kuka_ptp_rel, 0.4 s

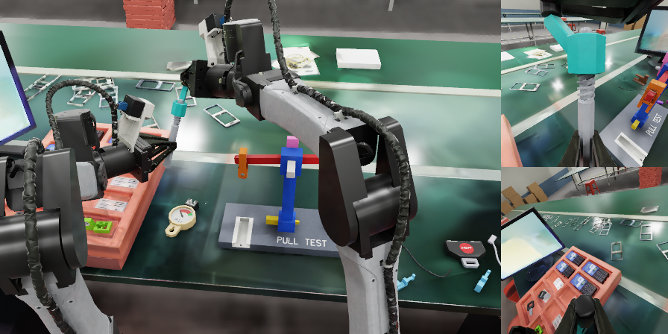R joints 31 112 102 -9 -20 17, 477 150 319, 59 75 -30, 64 -66 -39, 17. L joints 19 85 44 20 60 16, 395 182 216, 72 -67 -19, -67 -74 5, 13. Camera -262 -45 730, 76 8 -64, 10 -99 0

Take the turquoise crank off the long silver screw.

R: PTP_REL {A1 3.46, A2 -0.05, A3 2.21, A4 -1.96, A5 3.22, A6 1.28}
R: GRIP(0.0)
L: PTP_REL {A1 -0.03, A2 0.00, A3 -0.05, A4 0.12, A5 0.07, A6 -0.01}
L: GRIP(0.0)
